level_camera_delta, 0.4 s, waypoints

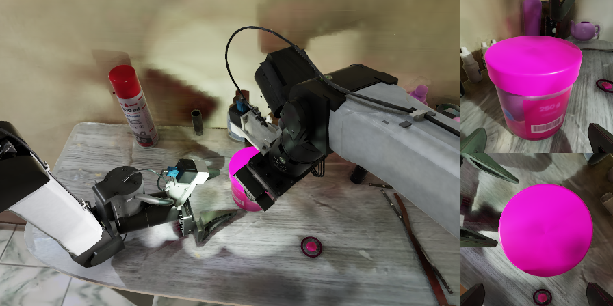R 52 465 274, -20 96 21, 75 1 67, 91. L -34 544 290, 93 18 33, 34 -2 -94, 92. Camera 595, -3 82 57, 100 4 0

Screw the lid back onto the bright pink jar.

R503480507506501502501 L494491500501501499501
